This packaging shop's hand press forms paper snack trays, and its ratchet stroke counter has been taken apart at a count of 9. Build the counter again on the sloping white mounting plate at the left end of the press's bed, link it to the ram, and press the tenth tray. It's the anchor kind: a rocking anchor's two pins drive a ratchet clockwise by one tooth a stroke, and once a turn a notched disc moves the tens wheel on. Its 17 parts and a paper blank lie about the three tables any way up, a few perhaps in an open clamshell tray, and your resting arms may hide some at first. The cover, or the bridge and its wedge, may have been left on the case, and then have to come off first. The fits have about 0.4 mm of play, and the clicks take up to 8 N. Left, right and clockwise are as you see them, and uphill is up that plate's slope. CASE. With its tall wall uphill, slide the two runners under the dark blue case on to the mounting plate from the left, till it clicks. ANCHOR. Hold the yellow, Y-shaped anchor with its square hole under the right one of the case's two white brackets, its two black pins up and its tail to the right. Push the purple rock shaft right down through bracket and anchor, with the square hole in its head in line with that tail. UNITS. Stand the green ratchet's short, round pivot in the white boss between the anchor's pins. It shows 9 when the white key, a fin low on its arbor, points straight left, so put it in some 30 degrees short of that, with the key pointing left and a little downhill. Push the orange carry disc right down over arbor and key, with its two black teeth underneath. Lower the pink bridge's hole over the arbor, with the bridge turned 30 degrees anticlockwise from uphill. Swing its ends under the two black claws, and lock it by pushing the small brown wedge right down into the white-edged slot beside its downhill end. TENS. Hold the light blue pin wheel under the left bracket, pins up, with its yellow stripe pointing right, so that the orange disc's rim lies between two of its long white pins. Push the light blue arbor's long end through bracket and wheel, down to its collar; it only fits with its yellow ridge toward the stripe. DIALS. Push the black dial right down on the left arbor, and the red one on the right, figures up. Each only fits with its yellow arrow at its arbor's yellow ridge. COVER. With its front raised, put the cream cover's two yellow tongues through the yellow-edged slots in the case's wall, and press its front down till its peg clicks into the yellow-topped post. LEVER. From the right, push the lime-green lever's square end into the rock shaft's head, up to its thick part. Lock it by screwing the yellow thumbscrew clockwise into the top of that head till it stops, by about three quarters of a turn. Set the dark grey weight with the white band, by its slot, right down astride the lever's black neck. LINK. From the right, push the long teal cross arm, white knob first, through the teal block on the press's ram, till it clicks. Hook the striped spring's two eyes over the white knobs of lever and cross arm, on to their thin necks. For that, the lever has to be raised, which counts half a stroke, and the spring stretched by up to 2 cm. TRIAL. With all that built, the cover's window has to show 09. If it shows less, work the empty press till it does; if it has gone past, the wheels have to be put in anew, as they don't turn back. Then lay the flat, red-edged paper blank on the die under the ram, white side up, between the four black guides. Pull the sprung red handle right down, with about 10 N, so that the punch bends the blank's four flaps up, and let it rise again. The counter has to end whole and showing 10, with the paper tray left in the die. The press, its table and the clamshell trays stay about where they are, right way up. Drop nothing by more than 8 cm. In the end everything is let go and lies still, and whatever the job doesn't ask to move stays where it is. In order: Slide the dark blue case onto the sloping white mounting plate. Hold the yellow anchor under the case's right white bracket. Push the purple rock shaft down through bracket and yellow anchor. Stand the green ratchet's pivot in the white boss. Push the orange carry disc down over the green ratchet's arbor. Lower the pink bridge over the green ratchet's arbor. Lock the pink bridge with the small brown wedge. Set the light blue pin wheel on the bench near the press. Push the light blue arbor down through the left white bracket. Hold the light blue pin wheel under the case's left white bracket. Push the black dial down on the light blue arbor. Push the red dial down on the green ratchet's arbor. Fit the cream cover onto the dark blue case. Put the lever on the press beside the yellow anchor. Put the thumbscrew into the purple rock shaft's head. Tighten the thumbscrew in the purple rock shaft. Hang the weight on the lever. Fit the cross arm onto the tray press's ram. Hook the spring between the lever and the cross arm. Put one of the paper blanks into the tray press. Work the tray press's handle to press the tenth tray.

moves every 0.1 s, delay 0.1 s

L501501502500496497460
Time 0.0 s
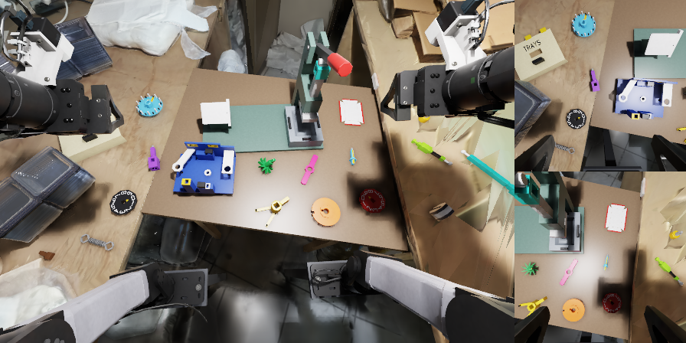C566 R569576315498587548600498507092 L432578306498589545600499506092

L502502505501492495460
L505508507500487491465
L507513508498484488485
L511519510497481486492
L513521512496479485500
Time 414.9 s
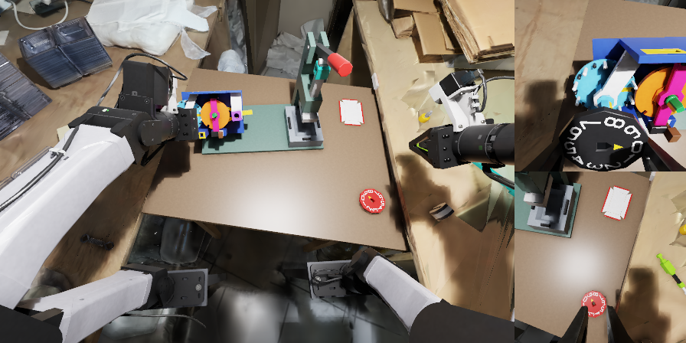C566 R583596307489585551597499524019 L455615332498578563600499504068

L502497517506498499490
L502496517507498499490
L502495517507498499490
L502495517507498499490
L502495517507498499490
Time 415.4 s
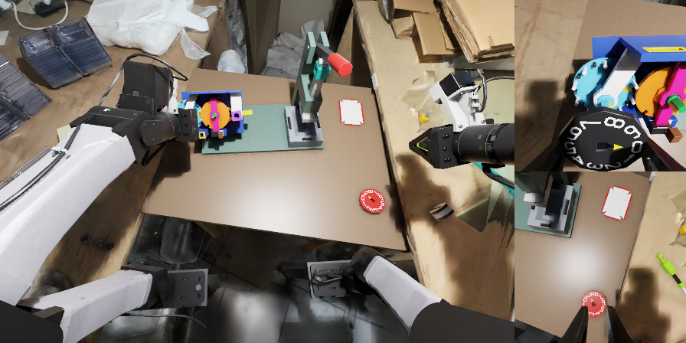C566 R583596307489585551597499524019 L455615332498578562600499504068

L502495517507498499490
L501493514507499499490
L502492511506499499490
L502494507504500499490
L501497504
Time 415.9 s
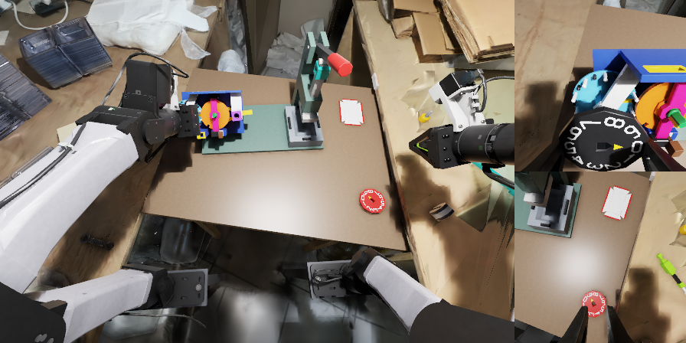C566 R583596307489585551597499524019 L455615336497575566600499506068

L500499502
hold
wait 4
L500497502503499500490
L499495505505498500490
L499497505507498500490
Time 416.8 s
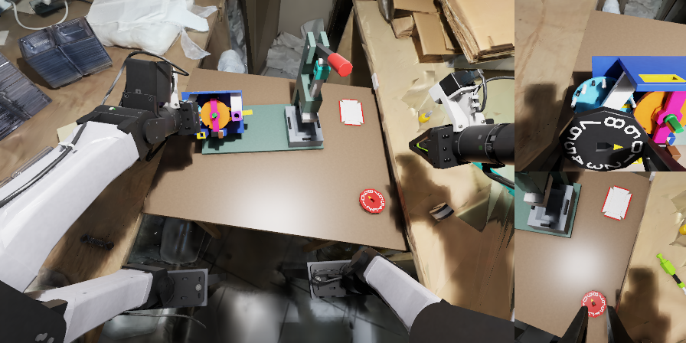C566 R583596307489585551597499524019 L455614337497574568600498506068

L499500502507498500490
L500506497504499500490
L500510491501499501490
L501509490499500501490
L500507490
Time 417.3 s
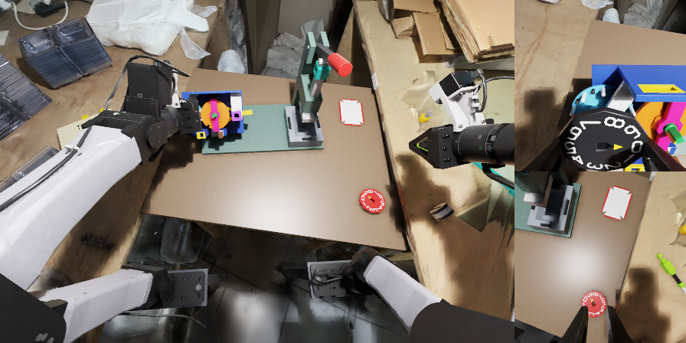C566 R583596307489585551597499524019 L456614339497570571600498506068

L499505491
L499505491
L499503492
L499503492
L499502493
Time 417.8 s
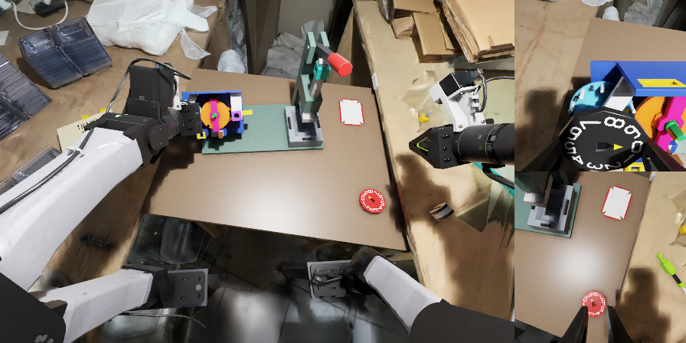C566 R583596307489585551597499524019 L456615338497571571600498506068

L499500495
L500498498
L500497499
hold
hold
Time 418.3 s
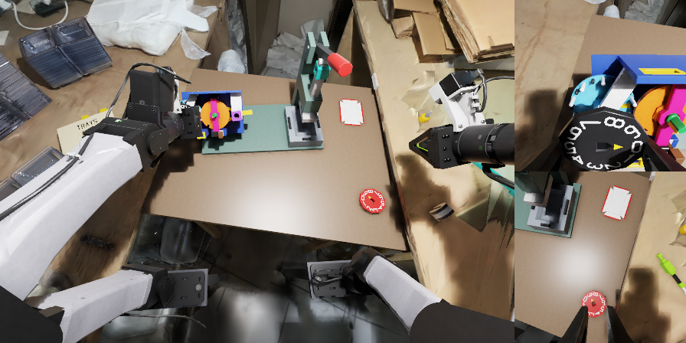C566 R583596307489585551597499524019 L456616337496571571600498507068

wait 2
L500502500
L500504500
L500506501499500500490
L500507501498500500490
L500506502
L500508502
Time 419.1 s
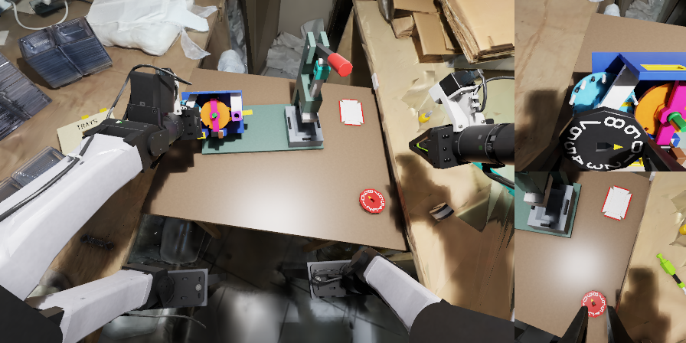C566 R583596307489585551597499524019 L456616336496571570600498507068

L500508502
L500508502
L500507502
L500507502
L501505505500501500490
L502503508502501499490
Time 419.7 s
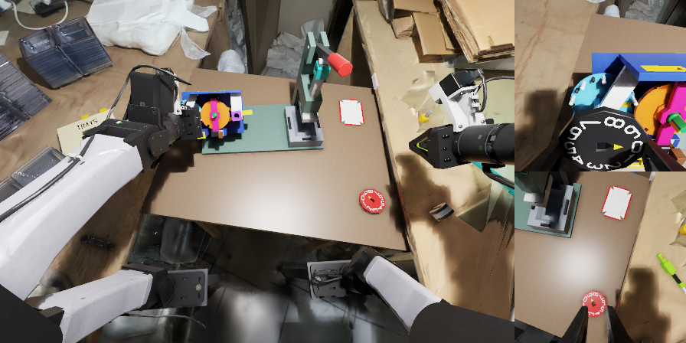C566 R583596307489585551597499524019 L456616337496571571600498507068

L501504506501501500490
L500505503
L499505502
L499505501
L500504502
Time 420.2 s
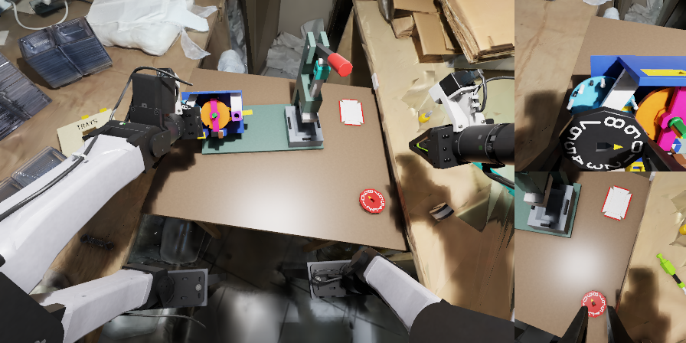C566 R583596307489585551597499524019 L456617338497570572600498507068

L500504501
L499504501
L499504501
L500504501
L501503501
L501502500
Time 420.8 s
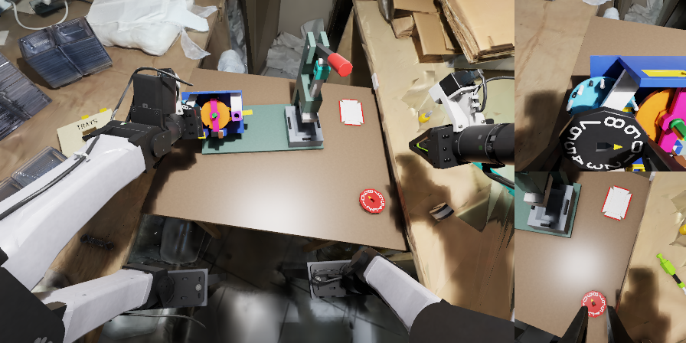C566 R583596307489585551597499524019 L456617338497569572600498507068

hold
hold
hold
L500501499
L499502500500502502490
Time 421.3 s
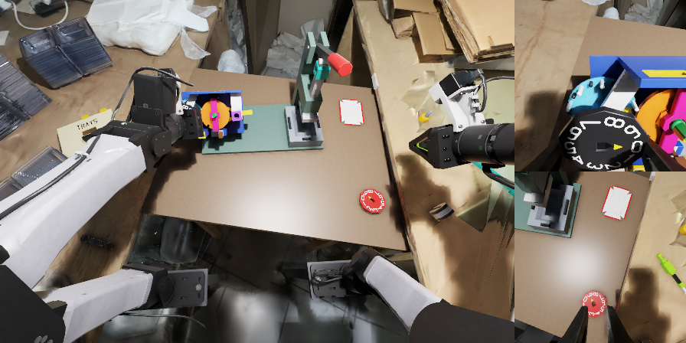C566 R583596307489585551597499524019 L456618338497569572600498506068

L497505499500499500490
L496508498500495499490
L497512496497493497490
L499515495493492496490
L500513499493496497490
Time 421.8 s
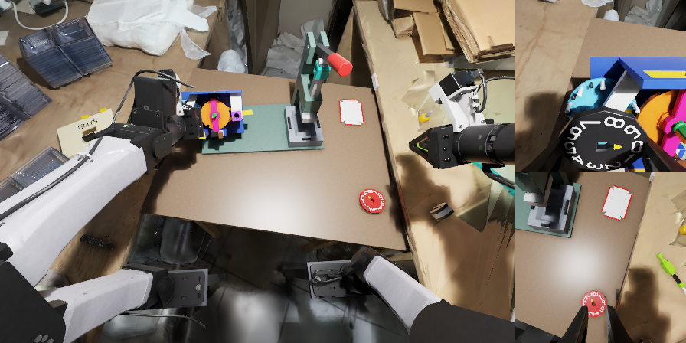C566 R583596307489585551597499524019 L456618339496568573600497507068

L502511501493500498490
L503509500494502499490
L503510503495504501490
L502510506497507502490
L502510506497506501490
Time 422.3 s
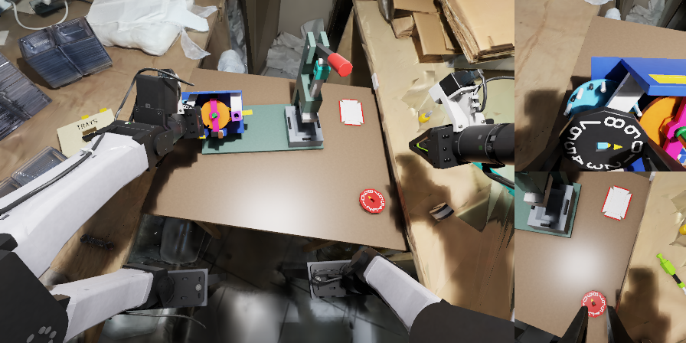C566 R583596307489585551597499524019 L456619339496569572600498508068

L500508505498503501490
L498506505500500501490
L500505504500499500490
L501504503499498499490
L501504503
L501505503
L500505503
L500505503
L500505503
L500505503
L500505503
L500505503
L501504499498500499490
L501504496497501500490
L500500495498500500490
L500496495500500500490
L500497495
L499497495
L499497495
L499497495
L499497495
L499497495
L499497496500499500514
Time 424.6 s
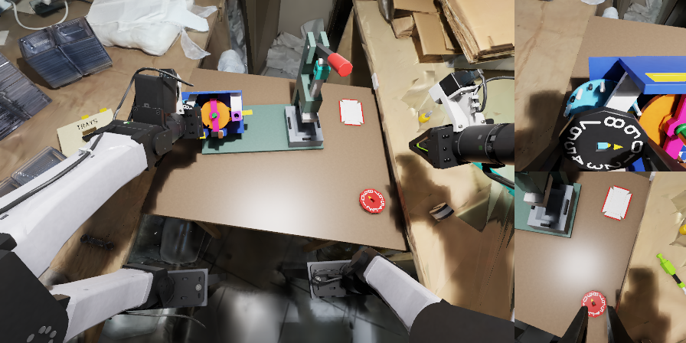C566 R583596307489585551597499524019 L456619339497569572600499505068

L499497496500499500509
L499497496500500500508
L500497497
L500497499
hold
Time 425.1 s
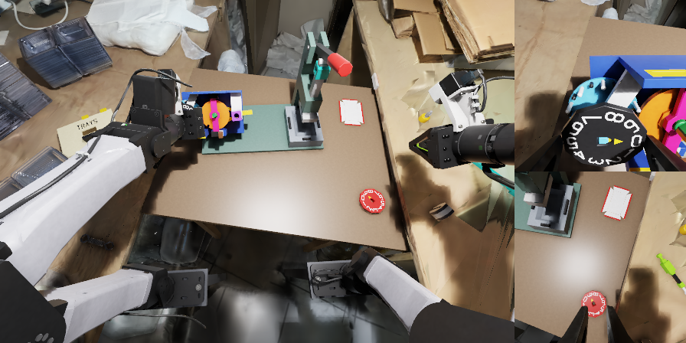C566 R583596307489585551597499524019 L456618338497569572600499505077

hold
R503503500499503499540 L499501497498499500500
R506506500498507499540 L498502493497499500500
R507514497496511499540 L499498488496500500500
R507521495495514500531 L501494484496502500500
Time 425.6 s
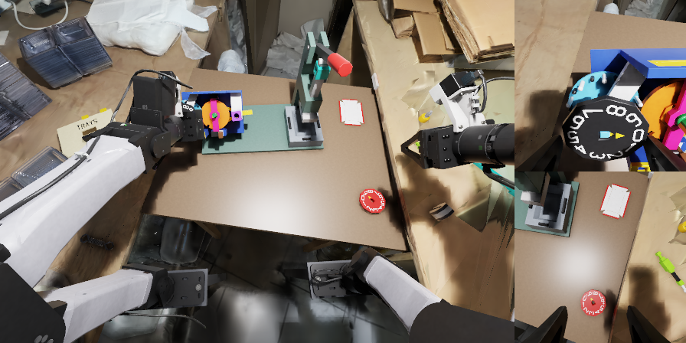C566 R584597307490586549598499521063 L455619337497571570600499505077

R507527493494516500521 L498490480495504501500
R506527494495517499506 L494488477494505502500
R505527494495516499500 L486488477493506503500
R504526494496516498500 L479487479492507504500
R505525494497515498500 L473485482492507504500
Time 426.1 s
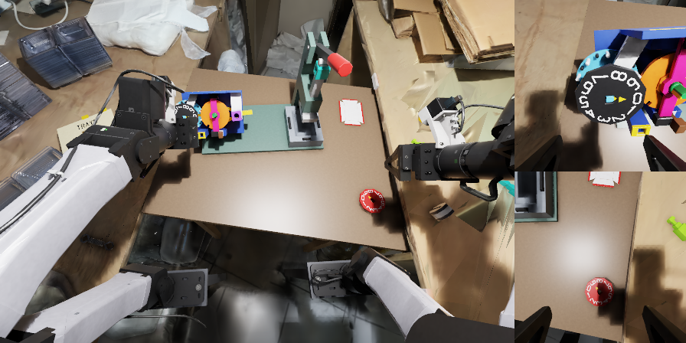C566 R584608301495592540600504504088 L453616328498576565600501502077

R504524494497514497500 L472484484493507503500
R505522495497513497500 L473484482493507502500
R504521496498513497500 L475484481493507501500
R505519496498512497500 L479484480494507501500
R504518495499512496500 L481484480495507500500
